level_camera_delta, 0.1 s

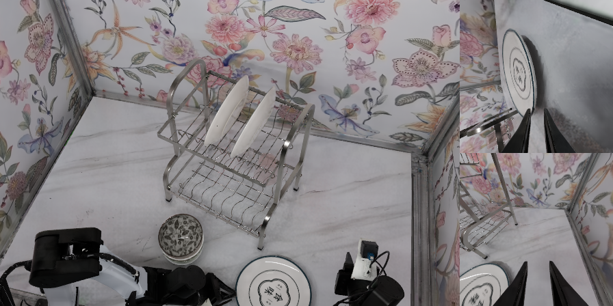R 293 1018 446, 13 38 92, 99 1 -14, 32. L -2 1173 413, 79 59 16, -55 80 -22, 20. Camera 1204, 0 80 59, 100 0 0

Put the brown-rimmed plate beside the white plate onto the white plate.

R500500500500500500501 L478469494497497494509
